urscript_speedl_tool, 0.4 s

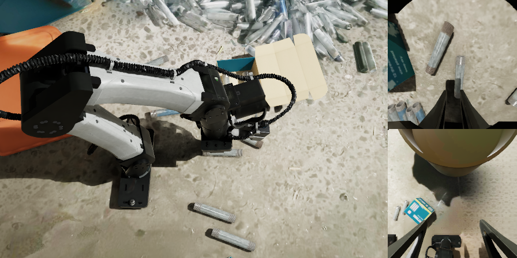R 124 442 -277, 44 90 -1, -2 0 -100, 94. L 61 697 286, 15 99 4, -1 4 -100, 24. Camera 750, 0 91 42, 100 0 0

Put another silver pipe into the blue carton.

speedl(in_tool([0.000, 0.000, 0.000, 0.00, 0.00, 0.00]), a=5) # right
rq_move(0) # right
speedl(in_tool([-0.003, 0.000, 0.011, 0.00, 0.00, -0.01]), a=5) # left
rq_move(191) # left
